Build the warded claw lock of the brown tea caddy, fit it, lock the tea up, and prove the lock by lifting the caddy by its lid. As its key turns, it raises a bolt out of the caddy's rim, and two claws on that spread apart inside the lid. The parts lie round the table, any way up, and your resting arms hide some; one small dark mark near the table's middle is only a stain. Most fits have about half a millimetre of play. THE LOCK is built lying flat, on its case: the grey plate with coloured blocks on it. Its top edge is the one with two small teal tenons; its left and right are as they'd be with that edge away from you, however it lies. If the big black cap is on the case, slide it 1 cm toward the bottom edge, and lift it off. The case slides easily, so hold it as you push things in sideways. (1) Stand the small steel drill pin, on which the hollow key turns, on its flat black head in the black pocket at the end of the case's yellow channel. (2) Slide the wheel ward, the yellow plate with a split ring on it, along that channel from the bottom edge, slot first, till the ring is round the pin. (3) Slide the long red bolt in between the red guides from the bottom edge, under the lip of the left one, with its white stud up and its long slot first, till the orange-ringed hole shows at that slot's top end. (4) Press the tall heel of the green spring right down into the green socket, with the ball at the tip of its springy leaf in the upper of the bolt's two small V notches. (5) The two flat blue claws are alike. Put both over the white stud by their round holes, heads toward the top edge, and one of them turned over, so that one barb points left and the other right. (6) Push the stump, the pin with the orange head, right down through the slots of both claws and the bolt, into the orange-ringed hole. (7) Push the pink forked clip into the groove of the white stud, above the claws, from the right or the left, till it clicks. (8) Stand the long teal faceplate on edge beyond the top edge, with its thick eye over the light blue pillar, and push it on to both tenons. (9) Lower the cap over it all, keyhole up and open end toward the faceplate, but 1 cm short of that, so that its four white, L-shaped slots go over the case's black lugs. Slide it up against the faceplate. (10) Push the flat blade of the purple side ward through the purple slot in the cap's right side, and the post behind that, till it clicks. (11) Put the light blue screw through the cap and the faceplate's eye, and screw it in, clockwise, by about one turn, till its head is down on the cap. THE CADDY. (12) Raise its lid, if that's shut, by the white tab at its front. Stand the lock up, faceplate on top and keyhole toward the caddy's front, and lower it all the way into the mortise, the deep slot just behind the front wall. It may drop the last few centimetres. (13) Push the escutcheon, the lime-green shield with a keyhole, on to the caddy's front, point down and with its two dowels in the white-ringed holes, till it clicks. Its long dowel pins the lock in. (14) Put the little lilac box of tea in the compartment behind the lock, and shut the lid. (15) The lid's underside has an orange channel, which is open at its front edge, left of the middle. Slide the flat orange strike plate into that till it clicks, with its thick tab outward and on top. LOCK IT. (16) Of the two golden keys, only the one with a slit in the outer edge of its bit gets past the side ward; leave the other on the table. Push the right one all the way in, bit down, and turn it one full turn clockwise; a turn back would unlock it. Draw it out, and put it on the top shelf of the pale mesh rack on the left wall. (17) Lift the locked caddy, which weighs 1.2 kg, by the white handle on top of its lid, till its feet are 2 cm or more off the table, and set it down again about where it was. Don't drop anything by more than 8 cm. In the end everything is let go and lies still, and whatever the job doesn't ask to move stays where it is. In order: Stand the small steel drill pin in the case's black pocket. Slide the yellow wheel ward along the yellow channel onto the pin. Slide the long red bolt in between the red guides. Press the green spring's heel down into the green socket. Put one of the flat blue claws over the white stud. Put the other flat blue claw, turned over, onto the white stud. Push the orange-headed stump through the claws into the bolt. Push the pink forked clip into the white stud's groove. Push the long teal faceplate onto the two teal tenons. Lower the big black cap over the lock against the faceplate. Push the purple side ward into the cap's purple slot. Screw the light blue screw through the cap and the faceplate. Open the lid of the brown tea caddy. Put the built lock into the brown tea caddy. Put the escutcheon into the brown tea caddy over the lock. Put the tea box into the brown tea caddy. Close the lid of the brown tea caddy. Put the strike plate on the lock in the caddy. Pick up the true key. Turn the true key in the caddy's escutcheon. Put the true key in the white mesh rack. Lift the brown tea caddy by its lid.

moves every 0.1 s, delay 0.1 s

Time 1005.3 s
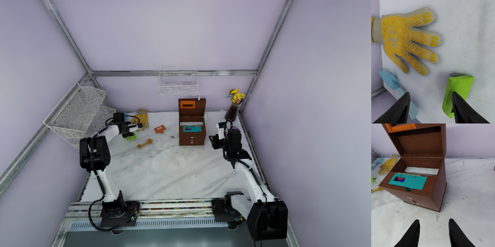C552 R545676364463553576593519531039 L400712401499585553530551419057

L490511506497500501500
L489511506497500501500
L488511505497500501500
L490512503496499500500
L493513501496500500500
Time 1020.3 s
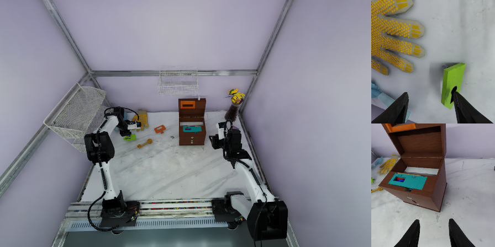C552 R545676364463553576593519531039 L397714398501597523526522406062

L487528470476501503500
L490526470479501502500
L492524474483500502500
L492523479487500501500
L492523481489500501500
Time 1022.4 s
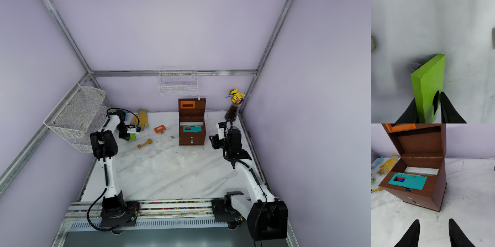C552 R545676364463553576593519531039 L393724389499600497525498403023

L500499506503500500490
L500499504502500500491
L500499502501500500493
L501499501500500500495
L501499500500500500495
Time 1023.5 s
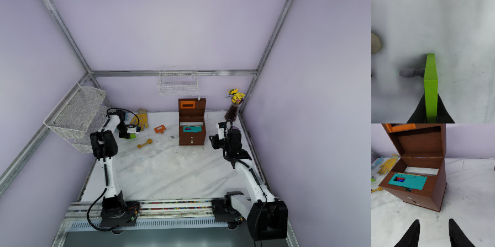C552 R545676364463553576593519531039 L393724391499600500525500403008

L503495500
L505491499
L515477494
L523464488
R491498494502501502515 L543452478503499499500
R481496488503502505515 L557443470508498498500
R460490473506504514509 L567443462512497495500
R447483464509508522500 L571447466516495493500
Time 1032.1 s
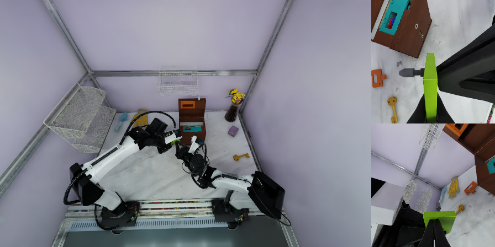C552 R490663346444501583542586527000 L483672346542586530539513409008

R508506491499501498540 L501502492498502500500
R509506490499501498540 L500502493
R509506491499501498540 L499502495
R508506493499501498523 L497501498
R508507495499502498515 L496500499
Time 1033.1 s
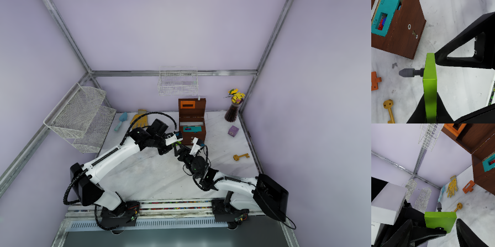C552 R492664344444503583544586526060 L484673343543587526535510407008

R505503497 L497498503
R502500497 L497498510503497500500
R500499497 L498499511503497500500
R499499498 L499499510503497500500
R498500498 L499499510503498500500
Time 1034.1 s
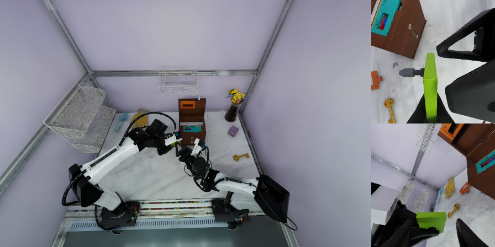C552 R494665344447503584545586525060 L484672343543586527536511407008

hold
hold
hold
hold
hold
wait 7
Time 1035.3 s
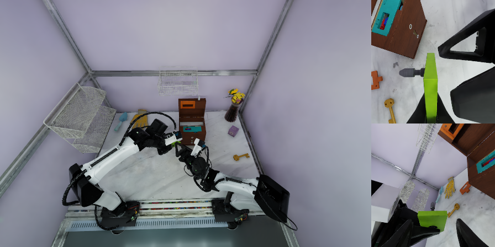C552 R494665344446503584545586525060 L484672344543586527536511407008

hold
R499500501
hold
R498500503
R497500504
R496500506
R495499507
R495497507
R495495507
R495495508
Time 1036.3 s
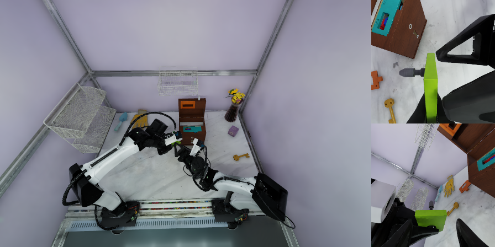C552 R493666344445505584546585525060 L484673344543586527536511407008

R495495508
R496494508
R498493508
R499493507
R500493506
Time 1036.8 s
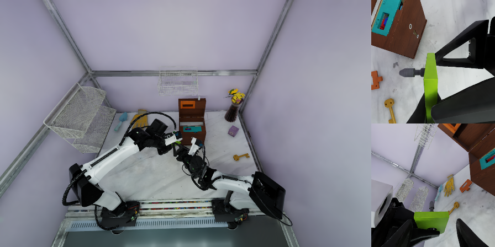C552 R491667345445506583546585525060 L484673344543586527536511407008

R500494506
R500494506
R500494506
R500495504
R500497502
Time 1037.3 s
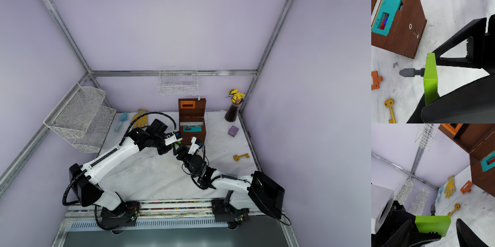C552 R491666346445504584545585525060 L484673344543586527536511407008

hold
hold
hold
hold
R500500500500500499493
R500500500500500499493
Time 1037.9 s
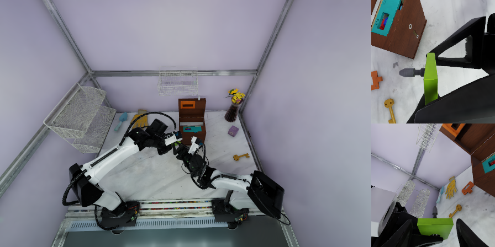C552 R491665346446503584544586526058 L484673344543586527536511407008

R500500500500500499486
R501502500500500499486
R500502500499500499486
R500499499500499500486
R500499499500499500493
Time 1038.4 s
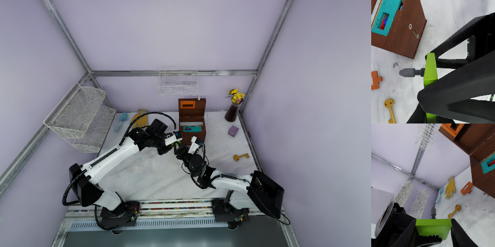C552 R491665347446504584545585525044 L484673344543586527536511407008

R500499499500499500493
R500499499500499500493
hold
hold
hold
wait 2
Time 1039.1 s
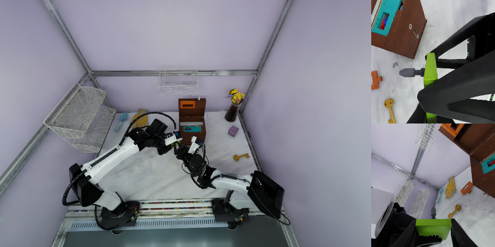C552 R491665347446504584545585525043 L484672344543586527536511407008

hold
hold
hold
L500500500500500501514
L500500500500500501511
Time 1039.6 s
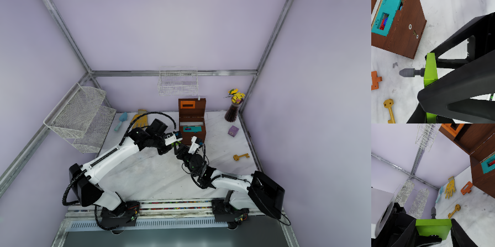C552 R491665347445504584545585525043 L484672344543586527536511407010

L500500500500500501507
hold
R501501501
R501501501 L500498501
R501501501 L501497501
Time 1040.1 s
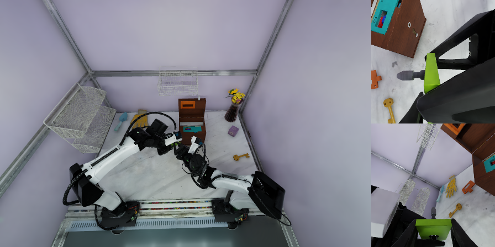C552 R490665346444504583545586526043 L483673343542587526536511407019

R501501501 L501497501
R501501501 L501497501
R501501501 L501497501
R502501502 L501498501
R501501501
hold
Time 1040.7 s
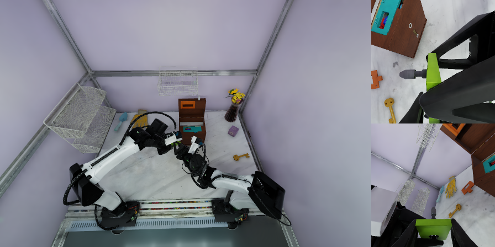C552 R491665346445504583545585526043 L484672344542587527536511407019

hold
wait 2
L497496499
L494493499
L490484496
L487477493
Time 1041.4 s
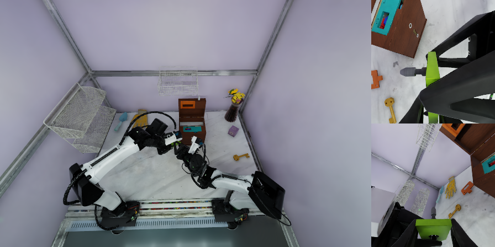C552 R491665346445504584545585526043 L483671343542587526536511407019

L483469490
L479464486
R504505500501503496490 L482472487
R508511500501505491490 L487482489
R517524501502509481490 L492492491
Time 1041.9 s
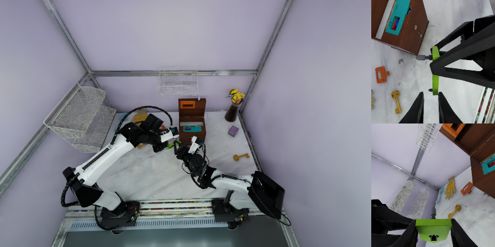C552 R491665347446504584546585526043 L479662342542586528536512408019

R524537501502513471490 L495497493
R530548500502515463490 L497502498500505497521
R533551501502516459490 L498508502501510496521
R534552501501516457490 L501523510503519492511
R535552501501516455490 L505535516505528489500
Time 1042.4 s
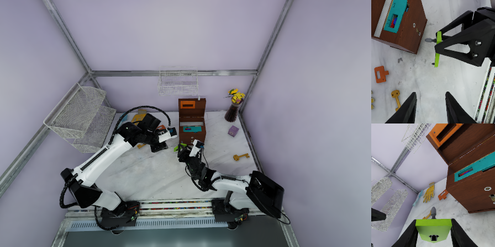C552 R501678348466516593578560519043 L477665342544587524531510405039

R536549500501515455490 L510541521509534485500
R537547500501514455490 L515539524513537481500
R535541508500513459490 L519541525517538479500
R532534515501512463490 L519541524520538477500
R523519524501508476490 L519538523523536475500
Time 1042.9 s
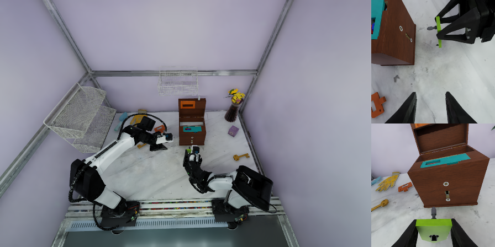C552 R510694349489526596598516507043 L476682350561578512501515401039

R516506530502505487490 L518535523525535473500
R506495532502502495490 L516531522526531473500
R496491533 L514529520526528474500
R492493528502497501490 L512519512522521478500
R493497522501496501490 L510511506518516482500
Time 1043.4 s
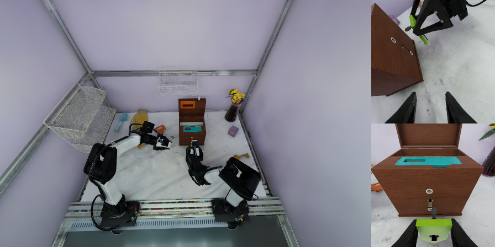C552 R517697361502526597600498499043 L479700360581558504475541413039

R493500513500496501490 L508502500512511487500
R493499509500497501490 L505498498507507491500
R494498505500497501490 L502500495502505494500
R495498504 L500503494499503496500
R497498503 L500505493497502497500
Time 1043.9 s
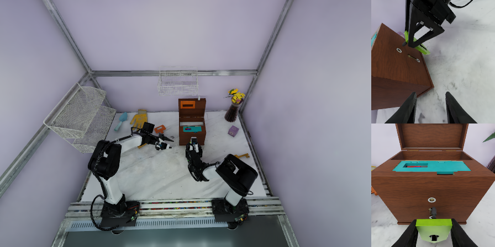C552 R516698365500526597600498501043 L481700362588548503471558423039

R497499502 L500505493497502497500
R497498502 L499506493497502498500
R497498502 L499505495497501499500
R498498502 L499503497
R499499502
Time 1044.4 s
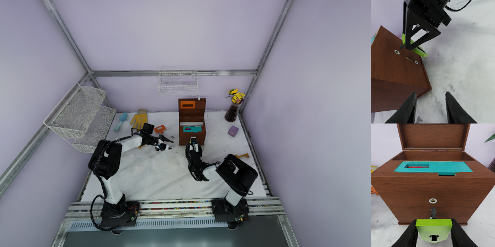C552 R515697366498526597600498502043 L481701361589546501471557423039

hold
hold
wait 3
R500501501500501501490
R500501503
R500501504
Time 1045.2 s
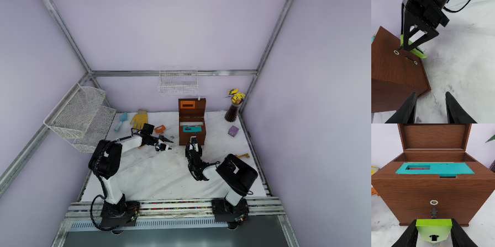C552 R515697366498526597600499502043 L481701361589546501471557423039

R501502505500502501490
R501502504
R500502503
hold
hold
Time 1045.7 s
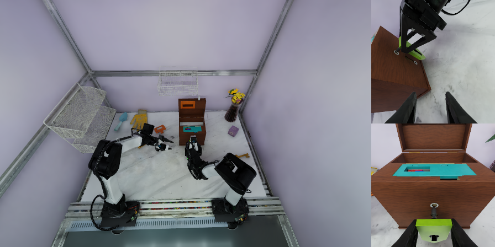C552 R514697368499525597600499501043 L481701361589546501471556423039

hold
R501502500
hold
hold
hold
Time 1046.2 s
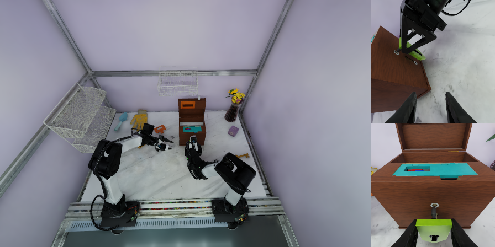C552 R514697368499526597600500501043 L481701361589546501471556423039

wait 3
R501500501
R501500502
R501500503
R500499503
R499498503
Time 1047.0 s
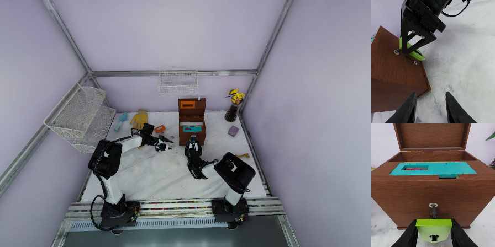C552 R515698368500526597600500500043 L481701361589546501471556422039

R498498503
R498499504
R498499505
R498499505
R498499504
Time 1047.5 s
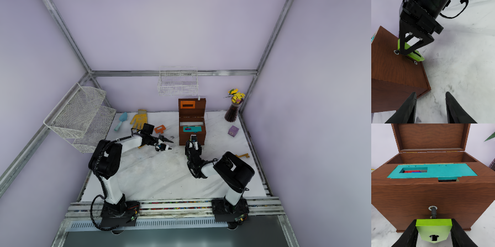C552 R515698370500526597600500500043 L481701361589546501471556422039

R499500502
hold
hold
hold
R500500502
R500500503
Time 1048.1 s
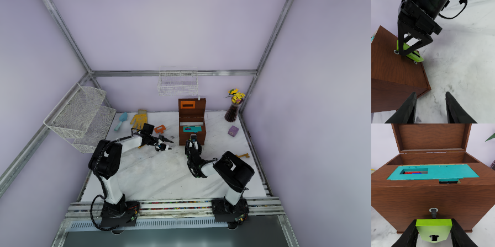C552 R515698370499526597600501500043 L481701361589546501471556422039

R500500505
R500500505
R500500506
R500499507499500499490
R500500507
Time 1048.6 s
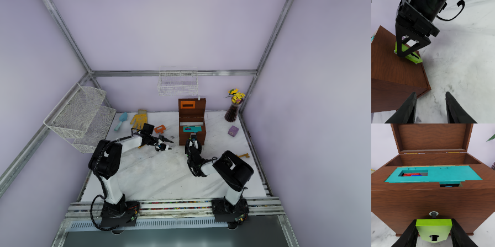C552 R515698372499526597600501501043 L481701361589546501471556422039

R500499507
R500500505
R500500505
R500500503
R500500503
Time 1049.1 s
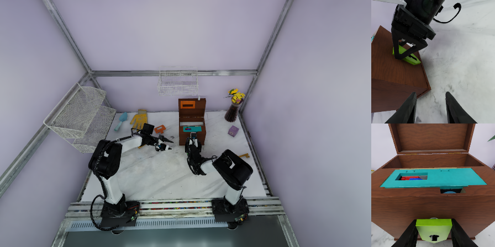C552 R515698374499526597600501501043 L481701361589546501471556422039

R500500503
R500500503
R500500503
R500500503
R500500503
R500500503
R500500501
R500500499500500501490
R500500499500500501514
R500500499500500501512
R499500499500500500508
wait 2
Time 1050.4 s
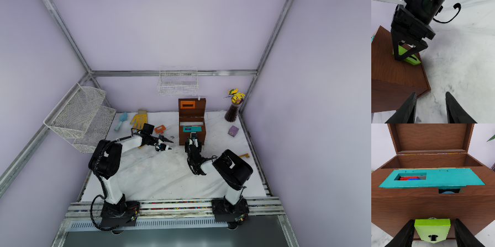C552 R515698374500526597600501500054 L481701361589546501471556422039

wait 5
R500500495
R500500490
R501501486
R502503482
R504506485
R505506490501501500500
R505504494
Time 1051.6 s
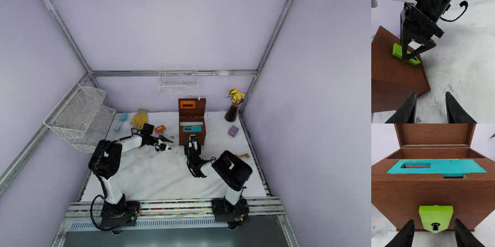C552 R514700370499527596600500502054 L481701361589546501471556422039

R505507495501501499500
R504508496499501498493
R505509495499501497493
R505507495499500497486
R505507495499500497486
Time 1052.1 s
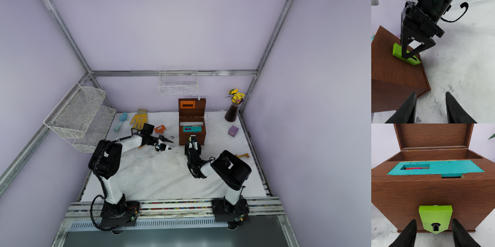C552 R514699370498525597600502501046 L481701361589546501471556422039

R505508495498501497486
R504508496498501497486
R504507496498501497486
R503506497498500497486
R501504498499500498487
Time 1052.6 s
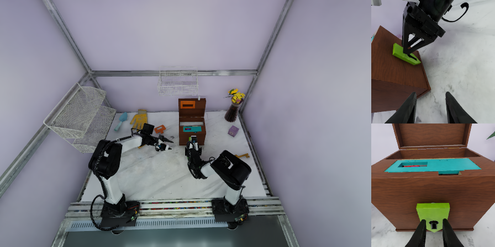C552 R515700370499525597600501501019 L481701361589546501471556422039

R500502499499500499490
hold
hold
hold
hold
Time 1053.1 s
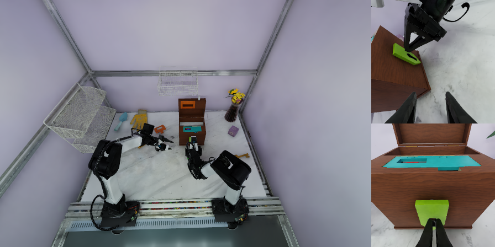C552 R515701369499526597600499501003 L481701361589546501471556422040

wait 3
R500499502
R501498504
R501498506
R500498508
R499498509
R498498510
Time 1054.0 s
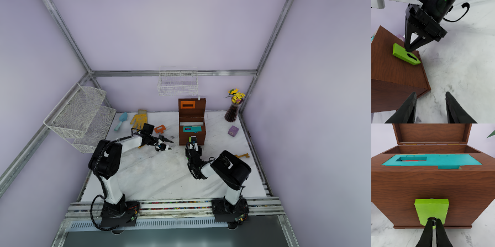C552 R515702369500527596600499501003 L481701361589546501471556422040

R499499510500500500500
R499500509
R499500508
R499500507
R498498506
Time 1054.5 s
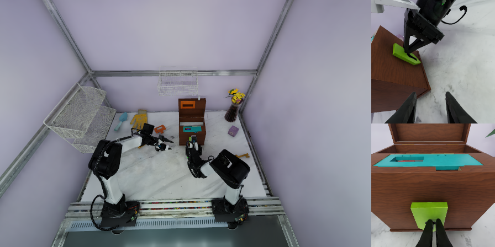C552 R516702371501527596600498499003 L481701361589546501471556422040

R497497505
R497497505
R497497505
R497498505
R498499503
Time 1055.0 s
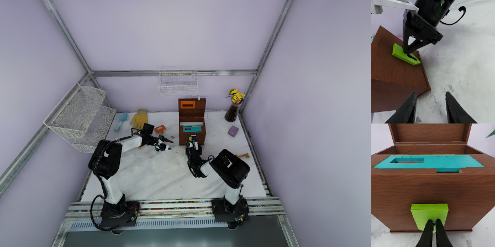C552 R516702372500527596600499500003 L481701361589546501471556422040

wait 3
R500500501
R500500502
R500500503
R500499503
R501499503
R501499503
R501499503
R501498503
R501499503
R500499503
R500498503
R501499503
R500499501
R499499498
R500500488
R499500478
R510501461498502500500
R522499447497505501500
